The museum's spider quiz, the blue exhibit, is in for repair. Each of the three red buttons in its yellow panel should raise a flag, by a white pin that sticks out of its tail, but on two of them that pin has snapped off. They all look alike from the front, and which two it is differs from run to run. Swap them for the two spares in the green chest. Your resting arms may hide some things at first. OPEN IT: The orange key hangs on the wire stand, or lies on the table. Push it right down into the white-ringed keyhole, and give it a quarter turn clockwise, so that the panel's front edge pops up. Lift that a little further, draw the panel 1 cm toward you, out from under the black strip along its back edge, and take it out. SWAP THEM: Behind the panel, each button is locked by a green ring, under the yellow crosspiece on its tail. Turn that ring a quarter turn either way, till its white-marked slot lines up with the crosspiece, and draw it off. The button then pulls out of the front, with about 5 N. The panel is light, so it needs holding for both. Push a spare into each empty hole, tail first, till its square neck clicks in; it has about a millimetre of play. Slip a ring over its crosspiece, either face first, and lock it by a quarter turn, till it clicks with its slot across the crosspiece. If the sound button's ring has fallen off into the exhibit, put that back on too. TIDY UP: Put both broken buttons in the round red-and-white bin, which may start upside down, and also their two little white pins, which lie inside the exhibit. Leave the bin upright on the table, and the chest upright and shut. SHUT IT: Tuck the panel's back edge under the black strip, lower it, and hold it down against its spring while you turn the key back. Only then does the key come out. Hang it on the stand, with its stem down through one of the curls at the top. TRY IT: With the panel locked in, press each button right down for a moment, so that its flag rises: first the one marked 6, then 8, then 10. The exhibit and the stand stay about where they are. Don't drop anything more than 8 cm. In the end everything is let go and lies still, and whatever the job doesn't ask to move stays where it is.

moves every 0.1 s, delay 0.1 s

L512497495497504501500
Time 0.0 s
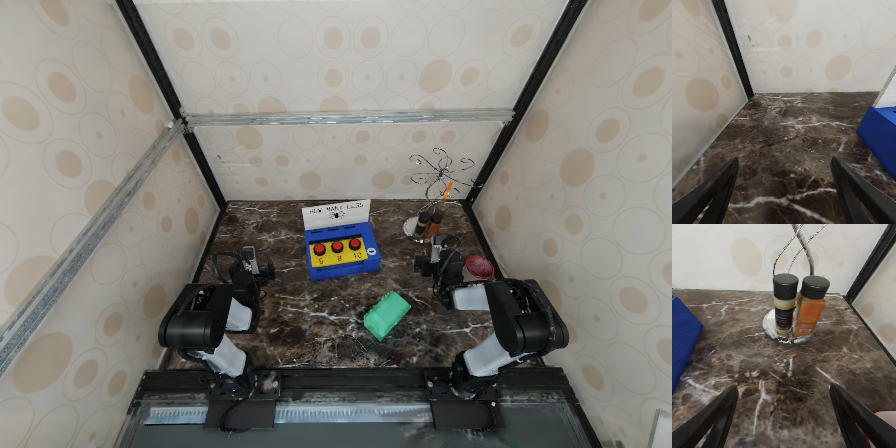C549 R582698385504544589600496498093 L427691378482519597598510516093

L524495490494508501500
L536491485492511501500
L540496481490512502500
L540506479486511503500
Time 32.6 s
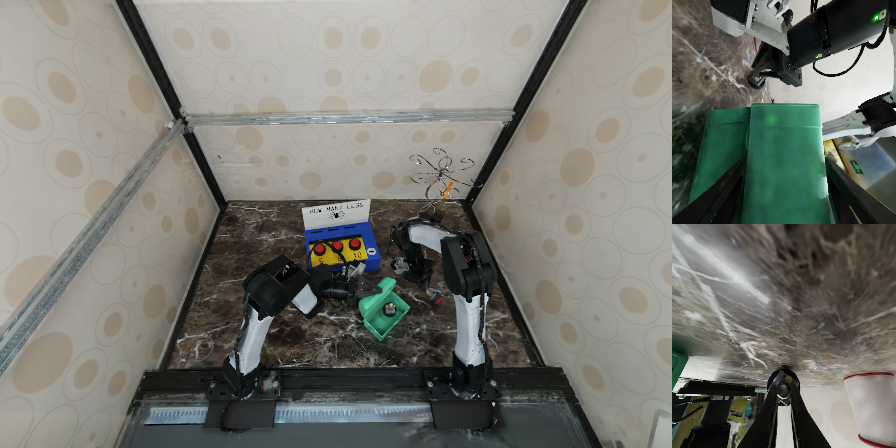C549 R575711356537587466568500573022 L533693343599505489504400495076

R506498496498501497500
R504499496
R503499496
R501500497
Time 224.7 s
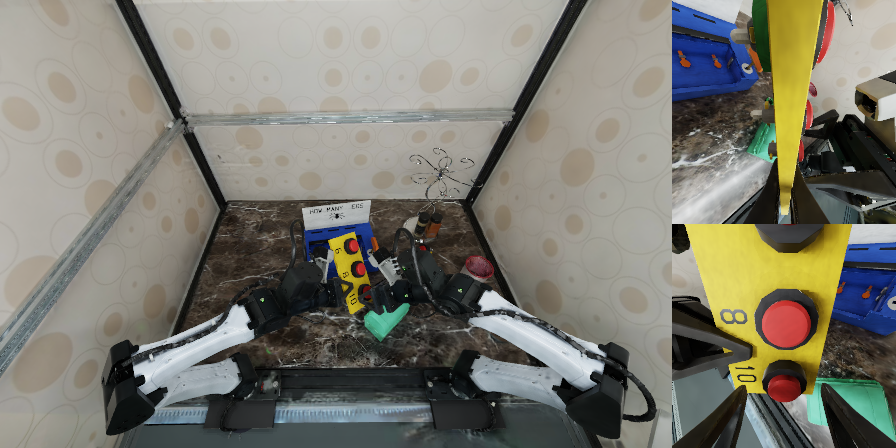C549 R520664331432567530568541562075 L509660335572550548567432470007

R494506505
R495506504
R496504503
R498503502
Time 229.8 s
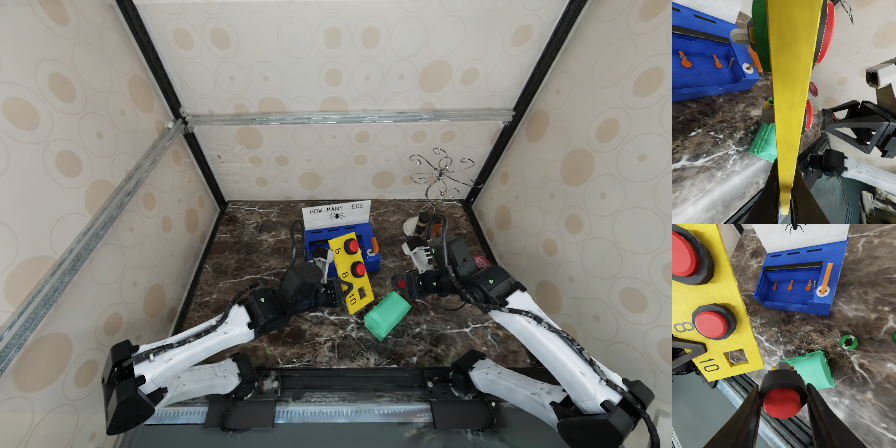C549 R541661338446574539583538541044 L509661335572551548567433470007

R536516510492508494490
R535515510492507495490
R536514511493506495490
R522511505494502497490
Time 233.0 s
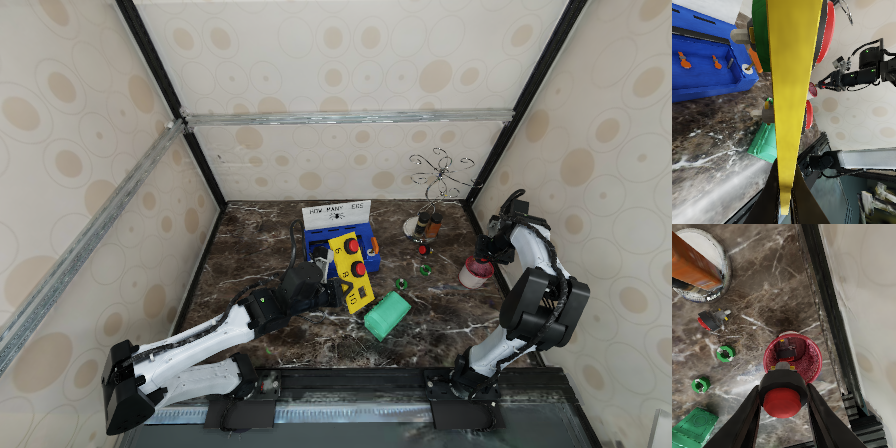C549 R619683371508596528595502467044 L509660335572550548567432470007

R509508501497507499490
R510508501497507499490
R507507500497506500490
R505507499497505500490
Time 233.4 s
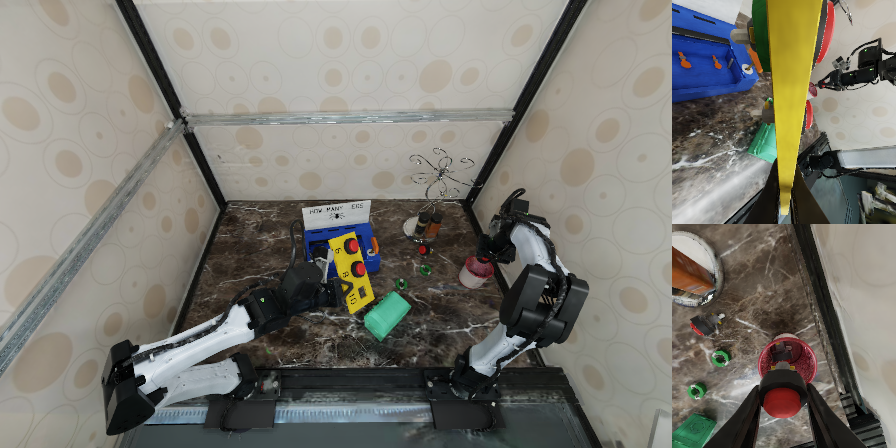C549 R621683372510596526593500465044 L509660335572550548567432470007

R503506498498504501490
R502507497498504501490
R501507497498503501490
R501507497498503501490
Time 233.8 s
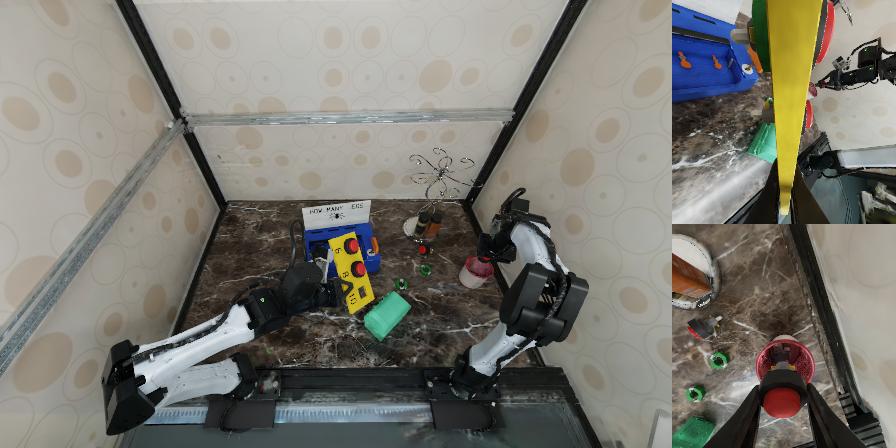C549 R622683372511596526593499463044 L509660335572550548567432470007

R501507497498503501490
R500506498498502501490
R500505498
R499503498
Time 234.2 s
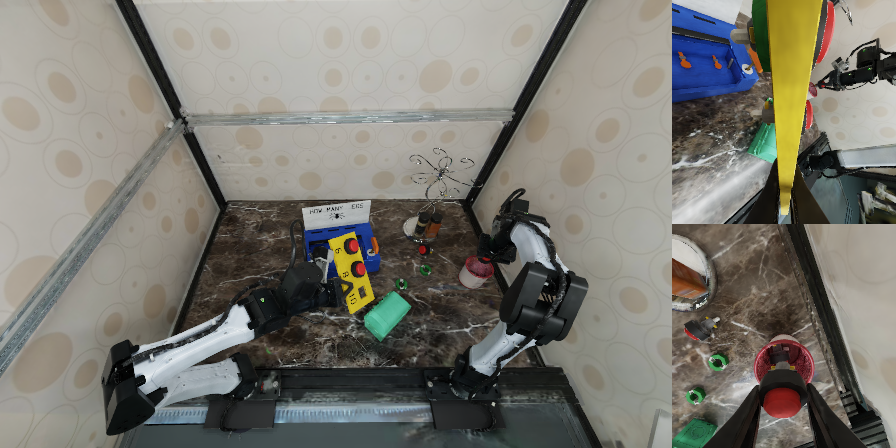C549 R622684372511596525592499461044 L509660335572550548567432470007

R499502498
R499502498
R499502498
R499502498
R499501498
hold
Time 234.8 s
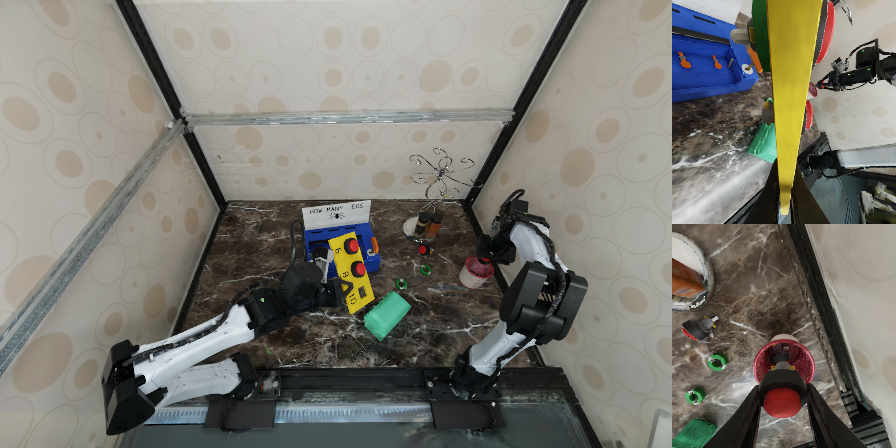C549 R622685372511596524592499460044 L509660335572550548567432470007

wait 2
R500508501
R501517502
R502523503
R503523505
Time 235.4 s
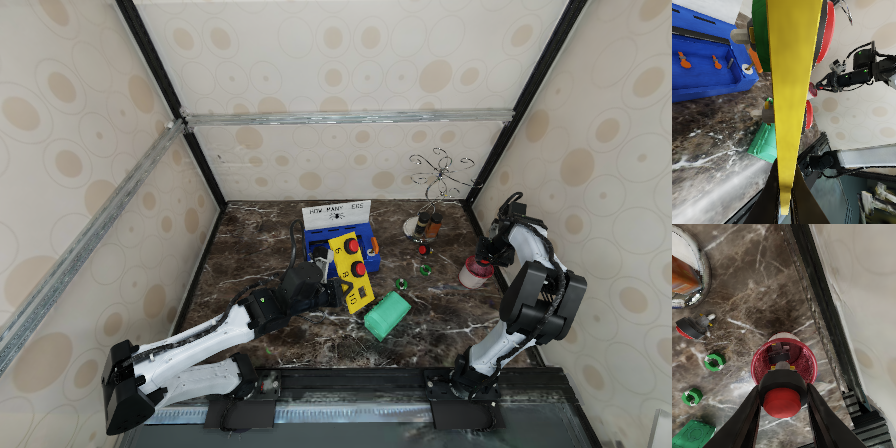C549 R622688371511597523592499460044 L509660335572550548567432470007

R503519507
R504515508
R503510507
R503509506
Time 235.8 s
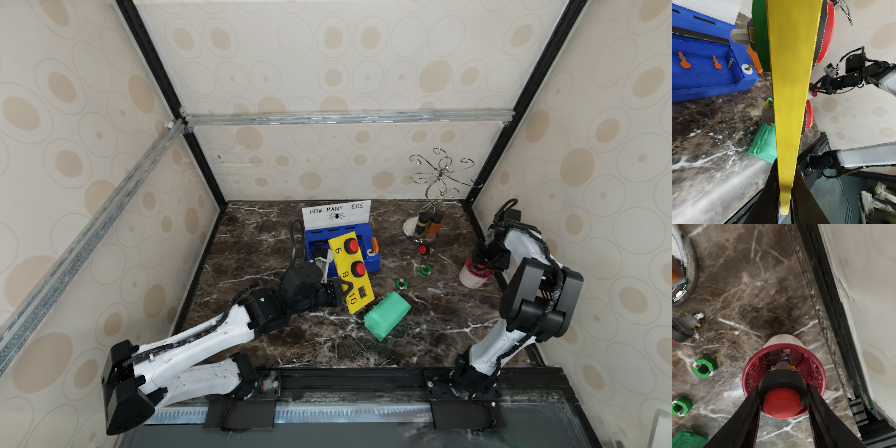C549 R622694371511597522592499460044 L509660335572550548567432470007

R502509505
R502510505
R502510504
R502509504
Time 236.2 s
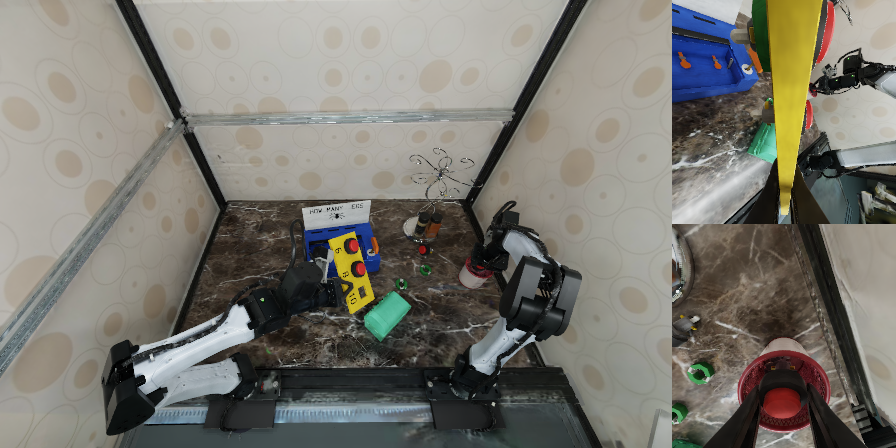C549 R622697372511597523592499460044 L509660335572550548567432470007

R501506503
R501504503
R501502502500500500514
R501502502500500500511
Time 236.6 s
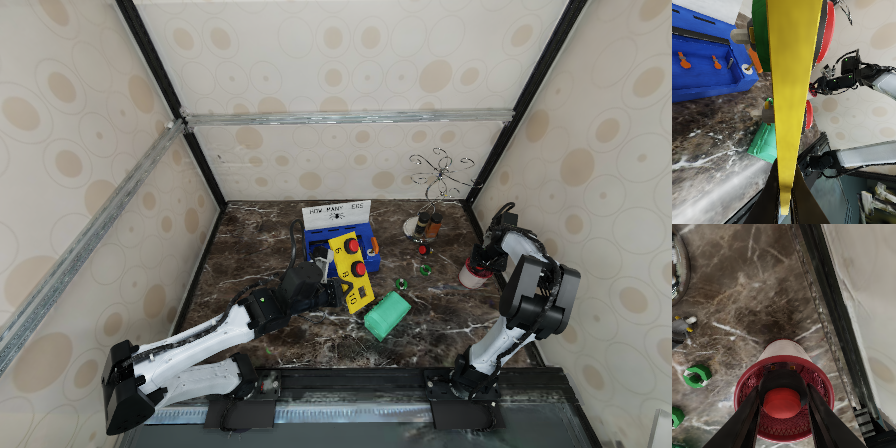C549 R623698372511597524592499460045 L509660335572550548567432470007

R501502502500500500508
R501502502
R501501502
R500501501
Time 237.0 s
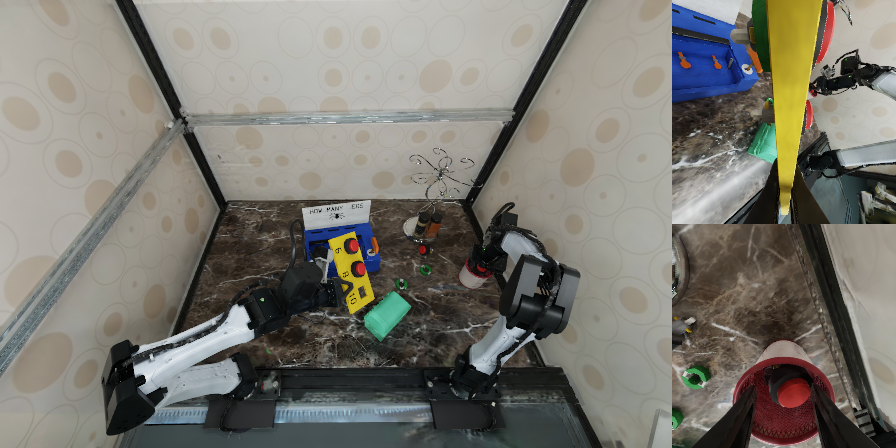C549 R623699372511597523592499460055 L509660335572550548567432470007

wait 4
R500489499
R499479498
R496471494501502499500
R492463490503504498500
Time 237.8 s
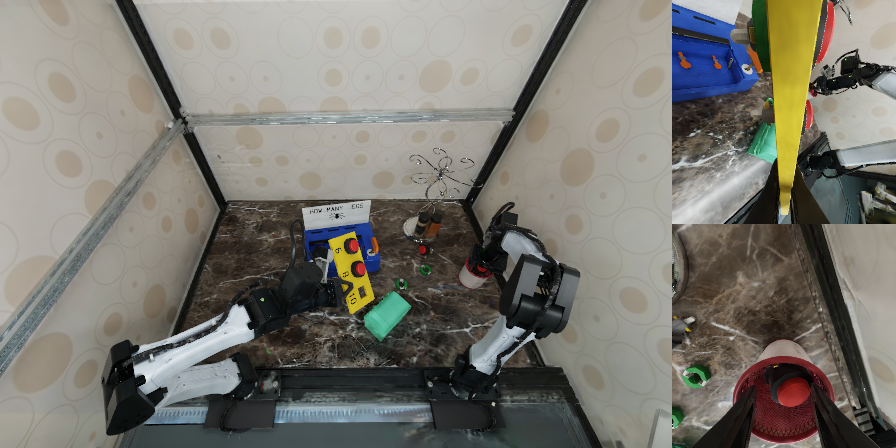C549 R623698372511597523592499460055 L509660335572550548567432470007

R485469482506509496500
R480475477508513494500
R470490479508517492500
R467499487509520492500
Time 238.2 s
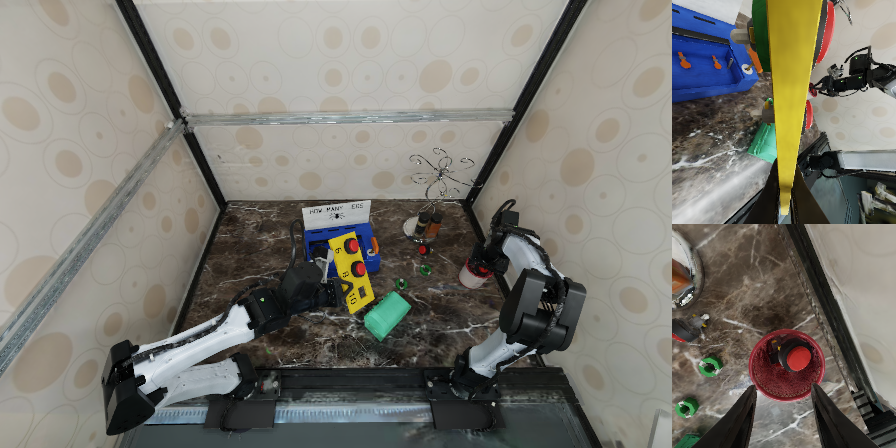C549 R618691367516595526588498453055 L509660335572550548567432470007

R467502503510522491505
R468501512512524491505
R480497514512521492500
R481499516511521492500
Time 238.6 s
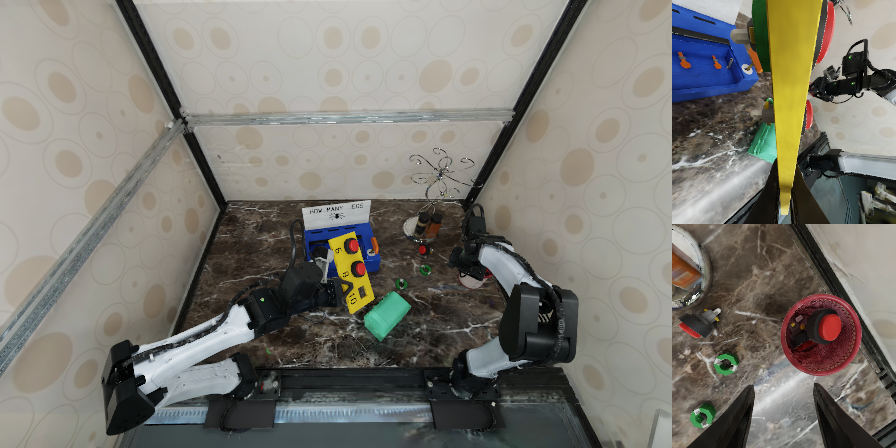C549 R604693367527592529581495442059 L509660335572550548567432470007

R480503517509521492500
R478505518508520492500
R475501525510519492500
R477495530513520492500
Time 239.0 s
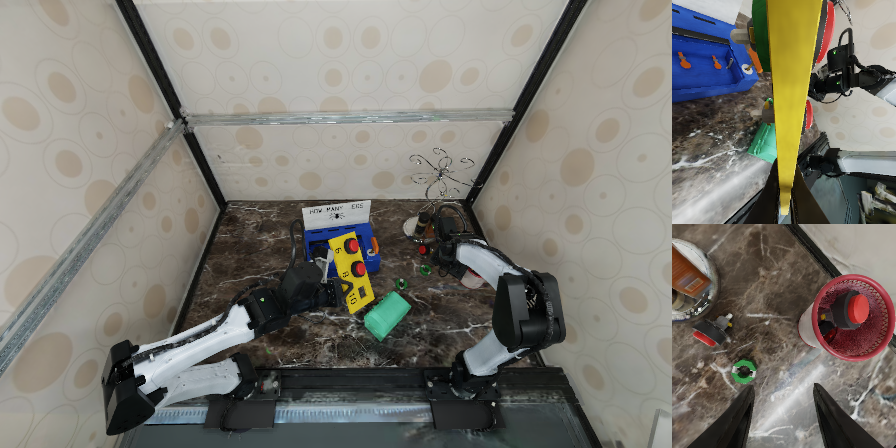C549 R596697370536589528572492431059 L509660335572550548567432470007

R478494530512519492500
R478497528511520492505
R479499527510521491505
R483499522509519491500
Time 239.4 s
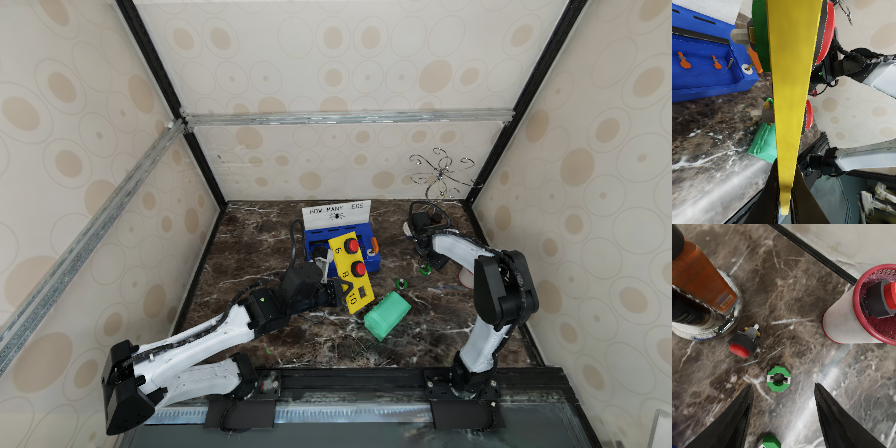C549 R585698382546584530559497420063 L509660335572550548567432470007

R487500519508518491500
R492499515507517490500
R494497515507516490500
R497497508505512491500
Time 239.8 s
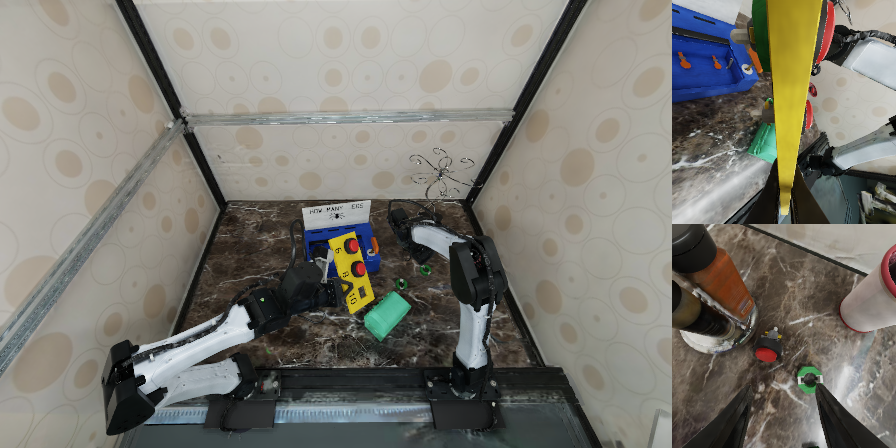C549 R578701391554579529546501411064 L509660335572550548567432470007

R500497504504512491500
R503496503504511491500
R503497505504511491500
R502498502502509491500
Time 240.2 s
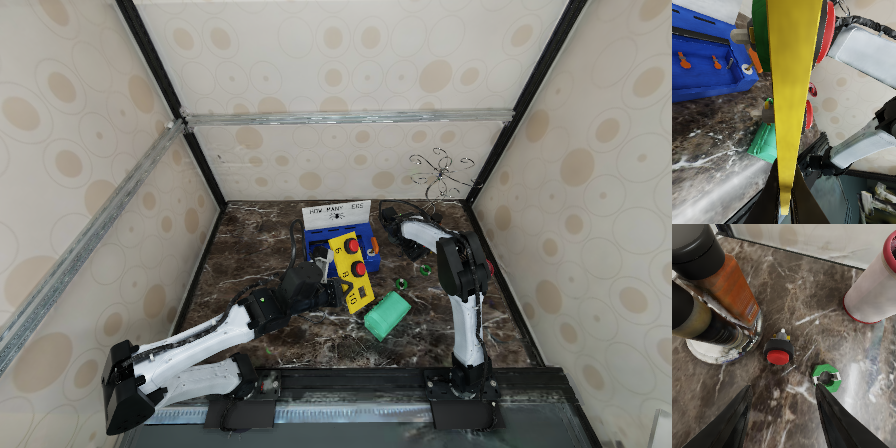C549 R576703395561575526535504407064 L509660335572550548567432470007

R502497500502508492500
R504497500502508492500
R506497499502508491500
R506498500502508491500
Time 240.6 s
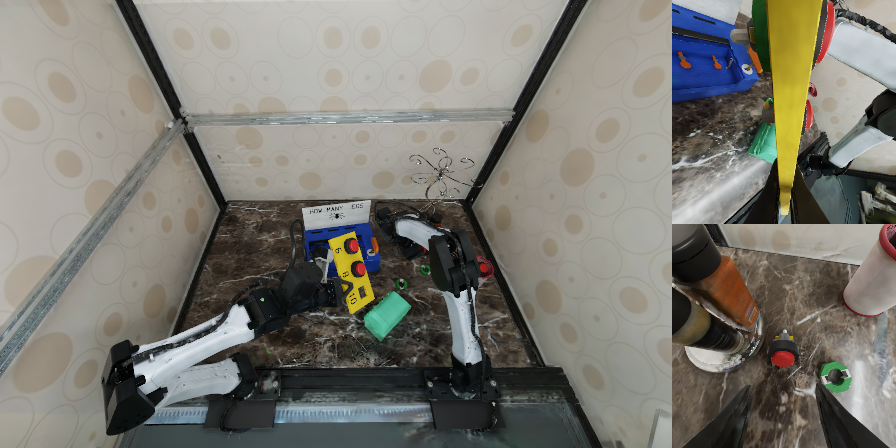C549 R576705397565572523527506404064 L509660335572550548567432470007

R506497497501506492500
R505495495499503493500
R504492495499501494500
R503492496499500494500
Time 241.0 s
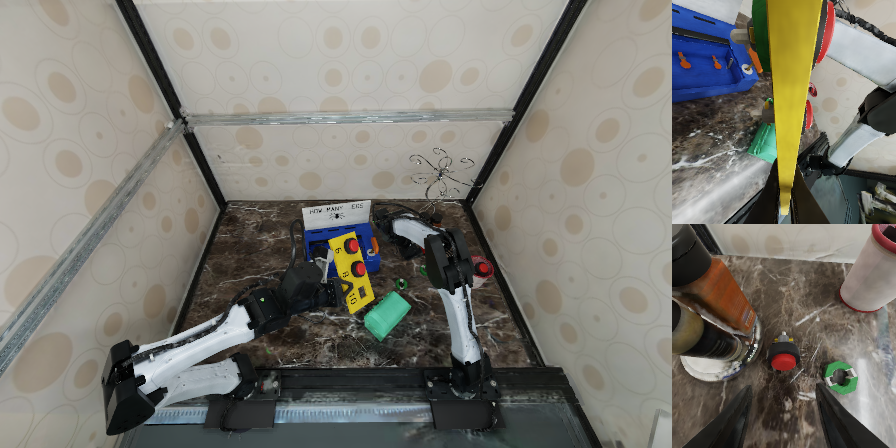C549 R576706397568571521522508403064 L509660335572550548567432470007

R503492496499500494500
R503492496498500494500
R503494497498499495500
R502497498498499497500
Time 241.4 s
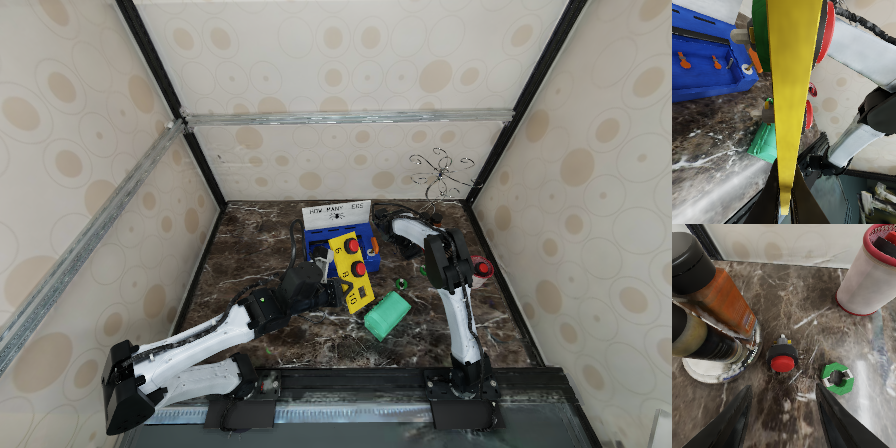C549 R577705397569569520521508403064 L509660335572550548567432470007

R502500498
hold
hold
hold
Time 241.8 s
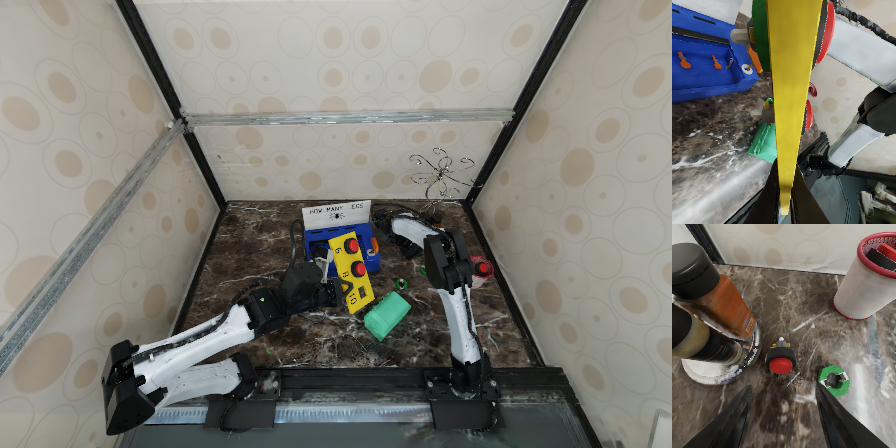C549 R577704396571567520522506403064 L509660335572550548567432470007

hold
R506507502499500499500
R511513505499500498500
R511513505
R512515506500499498500
R513514506500499498500
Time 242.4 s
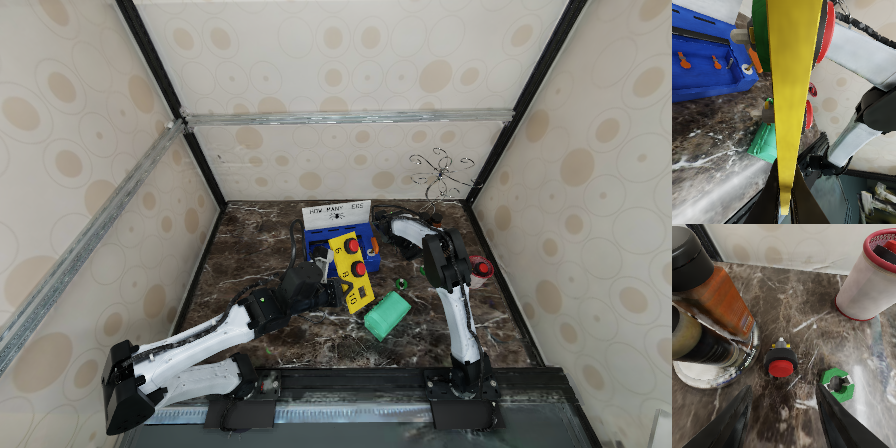C549 R579706397572566519522504403064 L509660335572550548567432470007

R512513507
R511513507500499498500
R510511506
R509510504
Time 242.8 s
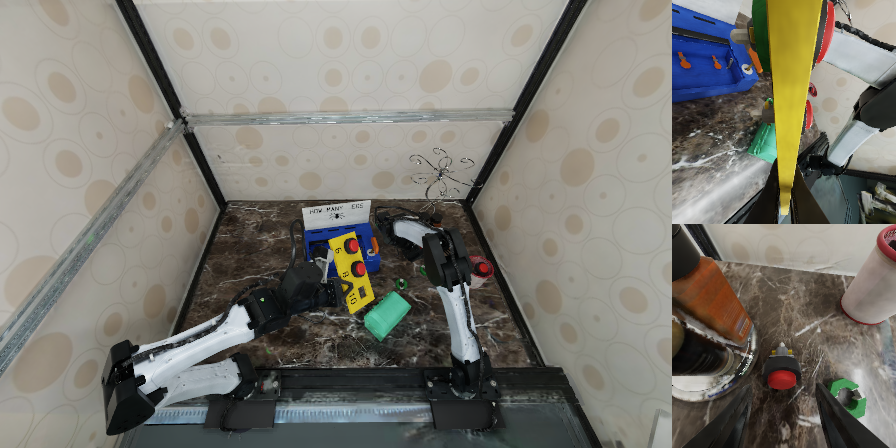C549 R581709398573565519523503403064 L509660335572550548567432470007

R509509504
R510509504
R510509504
R508508502
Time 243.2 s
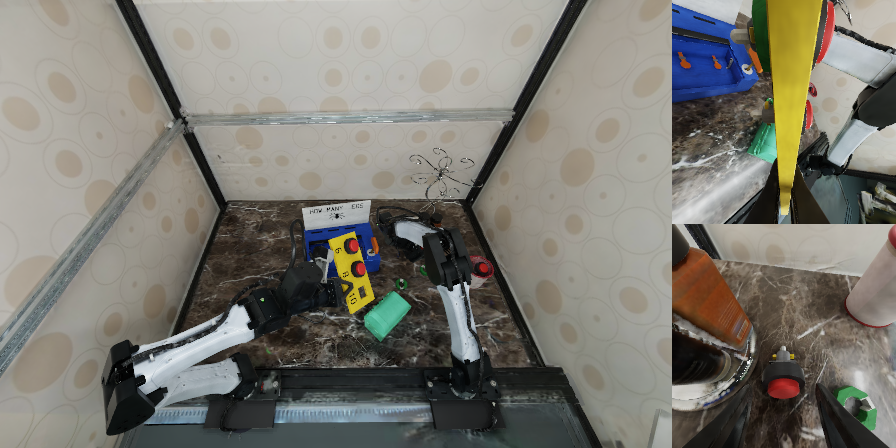C549 R583711399574565520524503403064 L509660335572550548567432470007

R506506502
R504504501
R503503501
R503503501
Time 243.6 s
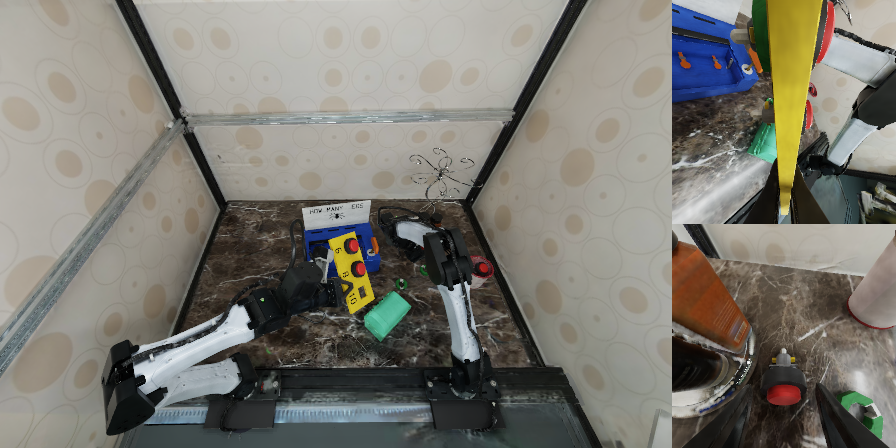C549 R584712400574565520524503403064 L509660335572550548567432470007

R503503500
R503503500
R503502500
hold
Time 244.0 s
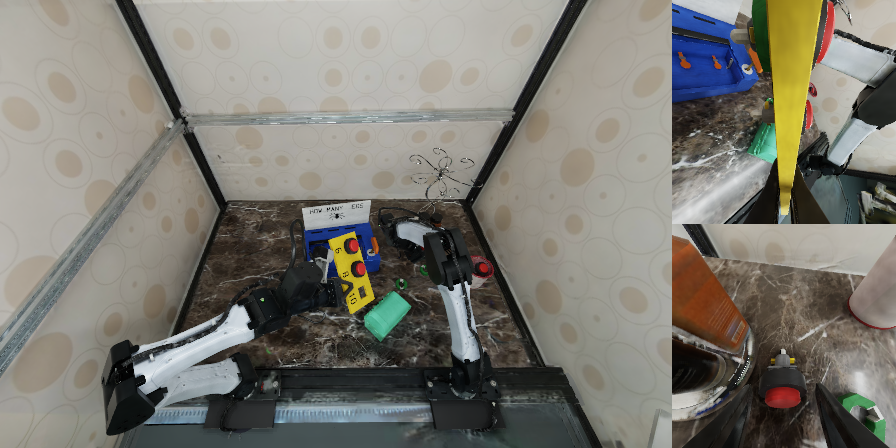C549 R585713400574565520524503403064 L509660335572550548567432470007

hold
hold
hold
hold
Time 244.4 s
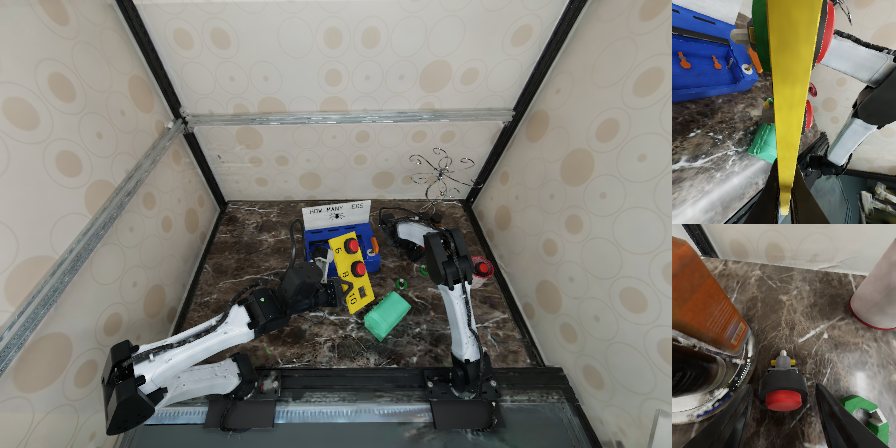C549 R585713400574565520524503403064 L509660335572550548567432470007

R500499500500499500467
R500499500500499500467
R500499500500500500482
R499499501500500500487
